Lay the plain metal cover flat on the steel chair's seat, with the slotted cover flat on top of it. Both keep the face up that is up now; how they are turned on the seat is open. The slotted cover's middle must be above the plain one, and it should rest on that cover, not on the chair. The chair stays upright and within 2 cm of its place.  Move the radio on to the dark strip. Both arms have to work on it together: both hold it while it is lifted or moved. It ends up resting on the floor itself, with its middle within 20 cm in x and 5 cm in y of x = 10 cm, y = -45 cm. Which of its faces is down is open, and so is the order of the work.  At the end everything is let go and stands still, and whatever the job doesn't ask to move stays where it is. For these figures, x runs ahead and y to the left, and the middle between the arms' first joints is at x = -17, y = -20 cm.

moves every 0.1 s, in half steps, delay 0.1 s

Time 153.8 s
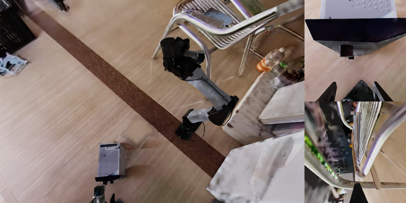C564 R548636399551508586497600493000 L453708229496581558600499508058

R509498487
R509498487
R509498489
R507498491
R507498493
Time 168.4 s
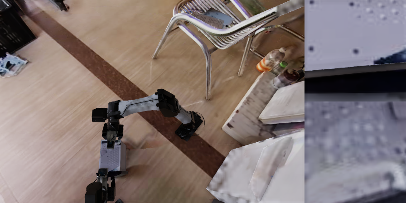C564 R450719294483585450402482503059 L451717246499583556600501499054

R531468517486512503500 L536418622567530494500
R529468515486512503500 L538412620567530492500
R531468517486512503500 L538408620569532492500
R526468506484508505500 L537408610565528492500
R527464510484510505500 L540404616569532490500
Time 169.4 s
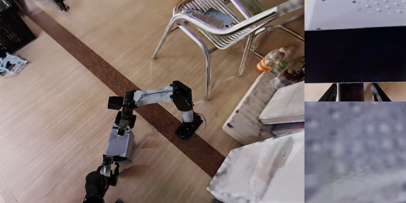C564 R465719311477588458403485522059 L454718264514569571598499482054

R522464500479508508500 L541392602567532492500
R524464502477508508500 L543390600569534492500
R517464491477506510500 L540388590567532492500
R520464496477506510500 L542388594569532492500
R522464498477508510500 L544390592567534492500
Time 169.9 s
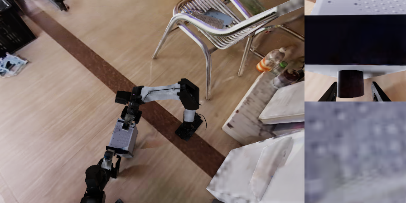C564 R471719319474589462406486531059 L456719274522560577596498474054

R530462503475510512500 L546406592561536489500
R532462507475510512500 L546412592557538489500
R530462507477510512500 L547426586545538492500
R528462504477510514500 L545444578531538495500
R528462506477510514500 L547442578522538496500
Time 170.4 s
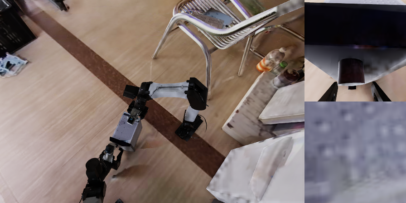C564 R480719328470589466410487542059 L459719285533550580593497463054

R527462508477510514500 L549444581520538496500
R525464510477510516500 L549444581520538496500
R525464512479510516500 L551444579520538496500
R525464512479510516500 L555446579519538494500
R525464512479510516500 L555446577519538494500
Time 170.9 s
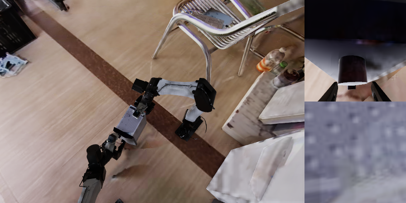C564 R488719336466589469417487554059 L461720296544550574587495452054

R525466512478510518500 L558448575517538493500
R525468514480510518500 L562448576517538493500
R525468514480510518500 L564452574517540493500
R523468516482510517500 L566452572515540493500
R523470516482510519500 L570454570515540493500
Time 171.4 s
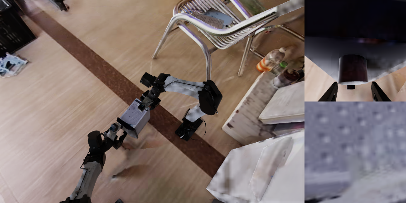C564 R497718346461588474425486565059 L463721311554550567580493441054

R523470516484510519500 L572454567513540493500
R525472518484510517500 L576456567513542491500
R525472518484510517500 L579458563511542491500
R525474518484512517500 L581460561511542491500
R527474516486512517500 L583462557509542491500
